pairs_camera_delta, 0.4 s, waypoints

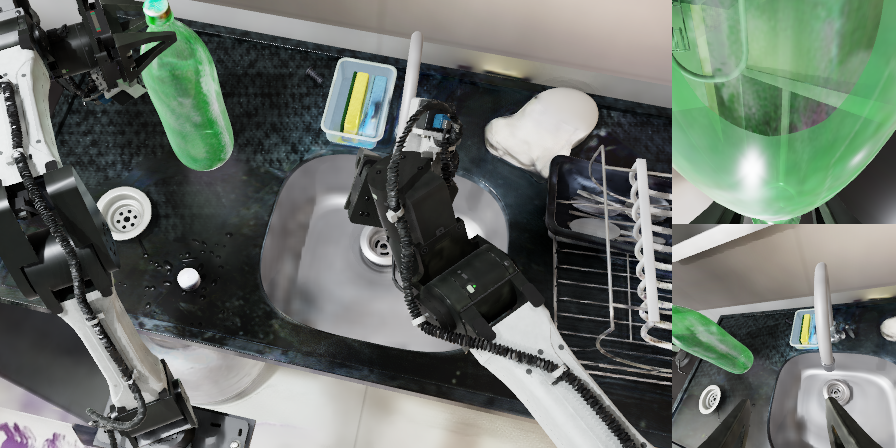R 56 -71 803, -16 -58 80, 94 15 30, 53. L -219 -249 892, 92 -33 22, -39 -83 40, 44. Camera 1029, 0 -41 -91

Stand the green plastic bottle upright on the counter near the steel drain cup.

R: position x=+0 y=+0 z=+0 grip=+1 | L: position x=+0 y=+5 z=+10 rotation rx=+0.3 ry=-0.2 rz=+0.1 grip=-44
